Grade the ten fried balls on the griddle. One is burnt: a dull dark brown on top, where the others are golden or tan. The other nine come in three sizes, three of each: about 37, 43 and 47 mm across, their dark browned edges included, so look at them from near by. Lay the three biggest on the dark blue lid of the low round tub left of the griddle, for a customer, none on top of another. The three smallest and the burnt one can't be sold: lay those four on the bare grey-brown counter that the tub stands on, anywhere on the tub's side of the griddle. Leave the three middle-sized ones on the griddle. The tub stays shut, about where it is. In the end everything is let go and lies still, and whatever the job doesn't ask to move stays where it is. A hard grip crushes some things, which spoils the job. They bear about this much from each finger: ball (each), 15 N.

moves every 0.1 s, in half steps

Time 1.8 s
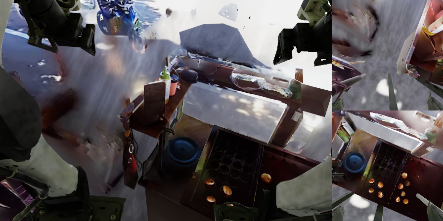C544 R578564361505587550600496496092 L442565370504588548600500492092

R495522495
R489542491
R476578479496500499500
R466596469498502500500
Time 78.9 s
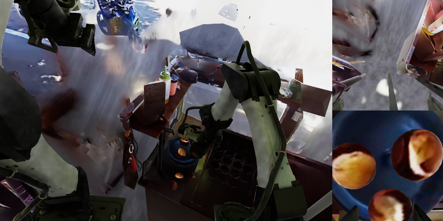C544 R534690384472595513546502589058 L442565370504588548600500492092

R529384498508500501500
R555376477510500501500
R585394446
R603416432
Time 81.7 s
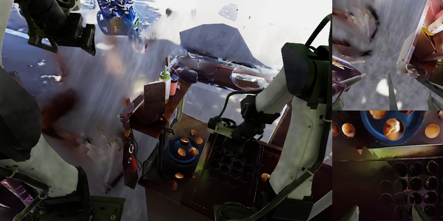C544 R557663369471594516545499589058 L442565370504588548600500492092

hold
hold
hold
hold
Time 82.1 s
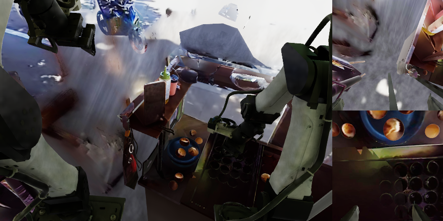C544 R557663369471594516545499589058 L442565370504588548600500492092

done
